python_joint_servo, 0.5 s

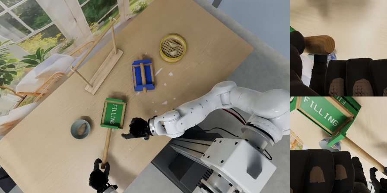R joints -68 -76 25 -111 -90 0 46, 330 133 161, -8 15 -99, -80 -60 -2, 88, tips -46 -104 178, -38 -222 183, 3 -140 115, 13 -136 104, 23 -130 90. L joints 119 -8 -58 -99 -4 1 42, 346 380 85, 28 -73 -62, 86 48 -18, 18, tips -22 136 181, -22 177 183, -9 137 114, 2 136 103, 13 133 91. Camera 287 129 1130, 12 -16 -98, -75 -66 1
right.servo_j([-1.186, -1.323, 0.434, -1.939, -1.571, -0.008, 0.811])
right.gripper.move(0.088)
right.move_thumb(-0.046, -0.104, 0.178)
right.move_index(-0.038, -0.222, 0.183)
right.move_middle(0.003, -0.140, 0.115)
right.move_ring(0.013, -0.136, 0.104)
right.move_little(0.023, -0.130, 0.090)
left.servo_j([2.071, -0.132, -1.012, -1.729, -0.071, 0.023, 0.735])
left.gripper.move(0.018)
left.move_thumb(-0.022, 0.136, 0.181)
left.move_index(-0.022, 0.177, 0.183)
left.move_middle(-0.009, 0.137, 0.114)
left.move_ring(0.002, 0.136, 0.103)
left.move_little(0.013, 0.133, 0.091)

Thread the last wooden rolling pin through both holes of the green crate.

right.gripper.move(0.090)
right.move_index(-0.038, -0.222, 0.184)
left.servo_j([2.041, -0.168, -1.019, -1.742, -0.047, 0.059, 0.697])
left.gripper.move(0.000)
left.move_thumb(-0.023, 0.137, 0.181)
left.move_index(-0.023, 0.177, 0.183)
